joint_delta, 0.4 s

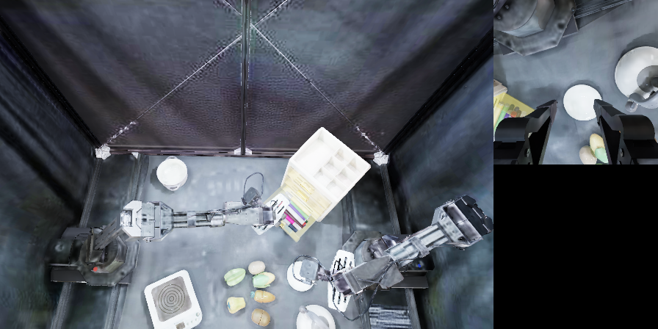R joints 26 -23 32 -3 89 43, -82 -284 193, 11 -10 -99, -96 26 -13, 42. L joints 9 37 -23 17 48 -134, 134 -144 105, 28 -43 -86, -61 60 -51, 0. Camera -171 4 1134, 44 -2 -90, 2 -100 3

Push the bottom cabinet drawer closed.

R500500500500500500501 L453445627598459382500
